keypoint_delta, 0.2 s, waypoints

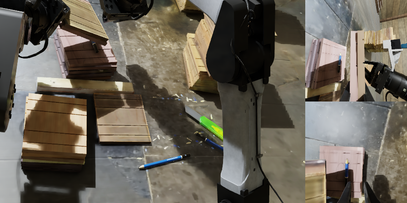R 76 604 789, -19 92 35, 92 3 40, 22. L -30 555 710, 46 39 80, 39 -89 21, 16. Camera 738, 21 72 66, 96 -28 0

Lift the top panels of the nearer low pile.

R494505486497502495511502499 L508463434441551502451518502
